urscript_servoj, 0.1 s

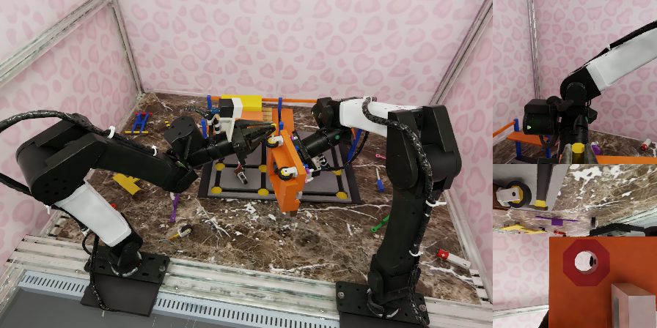R joints 22 107 78 -58 -60 91, 264 -35 155, -31 81 -50, -93 -37 -2, 31. L joints -40 78 29 69 28 -6, 245 -7 299, 35 -90 26, -93 -36 -1, 10. Camera -278 -32 746, 67 10 -74, 15 -99 0
servoj([0.3890, 1.8615, 1.3680, -1.0076, -1.0450, 1.5815]) # right
rq_move(174) # right
servoj([-0.7015, 1.3673, 0.5012, 1.2090, 0.4848, -0.1018]) # left
rq_move(228) # left

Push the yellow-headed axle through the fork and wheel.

rq_move(255) # right
servoj([-0.6906, 1.3804, 0.5052, 1.2178, 0.5039, -0.1082]) # left
rq_move(255) # left
